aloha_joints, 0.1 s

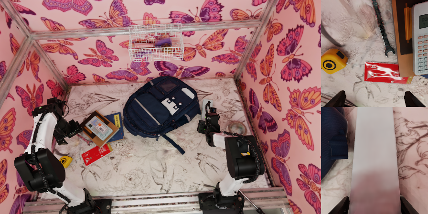R joints 2 97 37 12 6 16, 390 -308 18, 66 -8 -74, -24 -96 -11, 65. L joints 15 99 85 -76 0 -20, 304 386 136, 0 0 -100, 57 -82 0, 76. Camera -96 -45 983, 54 -1 -84, -5 -100 -3
[0.269, 1.726, 1.483, -1.322, -0.003, -0.340, 0.81, 0.032, 1.700, 0.654, 0.207, 0.107, 0.282, 0.70]

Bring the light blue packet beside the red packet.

[0.269, 1.726, 1.483, -1.322, -0.003, -0.340, 0.82, 0.032, 1.700, 0.654, 0.207, 0.107, 0.282, 0.64]
